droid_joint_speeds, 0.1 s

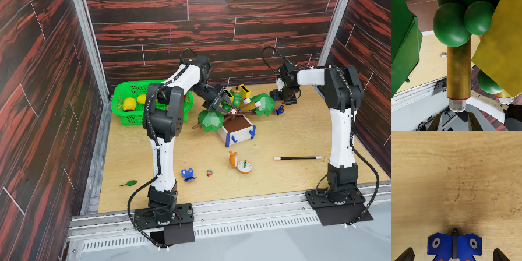R joints 6 120 89 -31 4 10, 503 -270 55, 46 -3 -89, -8 -100 -1, 76. L joints -25 101 91 -62 47 -56, 295 33 217, -11 -75 -65, 43 -63 65, 29. Camera -462 256 835, 72 -9 -68, -12 -99 0

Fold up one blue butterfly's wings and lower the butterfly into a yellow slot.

[0.00, 0.00, 0.01, 0.00, 0.00, 0.00, 0.19, 0.00, 0.01, 0.01, 0.00, 0.00, 0.01, 0.68]
